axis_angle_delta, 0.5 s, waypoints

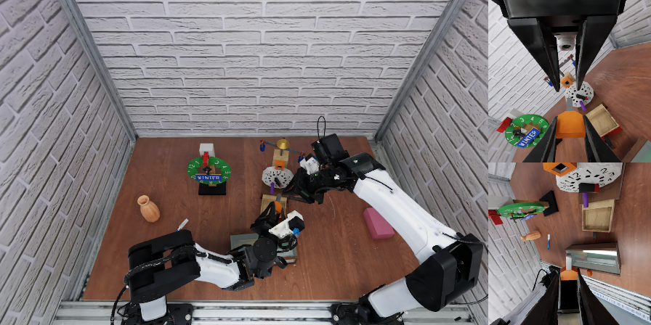R 294 -81 235, 16 60 -78, -21 -75 -62, 26. L 264 -43 198, 96 -28 -2, -23 -74 -63, 33. Camera -108 50 896, 62 0 -79, 0 -100 0

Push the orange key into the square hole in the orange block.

right position: -0.3 -2.8 1.6; rotation: -0.62 -0.79 -0.02 3.6; gripper: 2.6
left position: 2.2 -0.4 -0.4; rotation: -0.97 0.21 0.15 11.6; gripper: 2.2
